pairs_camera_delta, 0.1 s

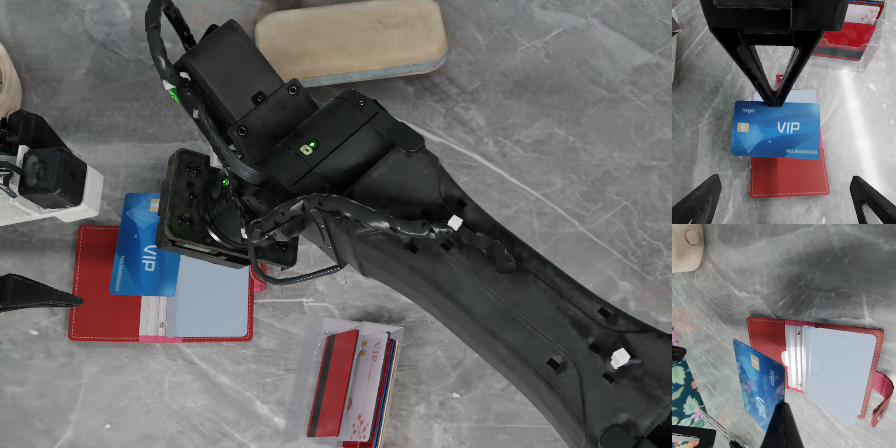R -116 11 702, -54 25 80, 84 24 49, 1. L -199 10 677, 69 27 68, -5 94 -32, 94. Camera 752, 0 -35 -94

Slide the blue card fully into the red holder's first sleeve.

R: position x=-5 y=+12 z=+12 rotation rx=-0.9 ry=+0.5 rz=-1.6 grip=-1 | L: position x=-3 y=+5 z=+14 rotation rx=-2.0 ry=-1.3 rz=+0.5 grip=+1
